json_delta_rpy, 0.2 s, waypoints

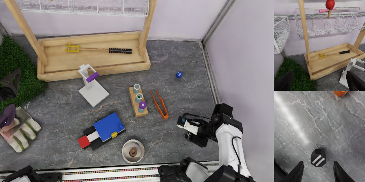R 160 -361 57, 11 17 -98, 87 -49 1, 53. L 326 333 346, 95 -25 -17, -25 -97 -1, 90. Camera 5 -6 865, 42 -13 -90, -6 -99 11

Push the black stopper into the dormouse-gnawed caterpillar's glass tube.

{"right": {"position": {"x": 4.2, "y": -4.5, "z": -12.7}, "rotation": {"roll": -0.2, "pitch": -1.1, "yaw": 2.0}, "grip": 0.60}, "left": {"position": {"x": 0.1, "y": 0.0, "z": -0.1}, "grip": 1.00}}
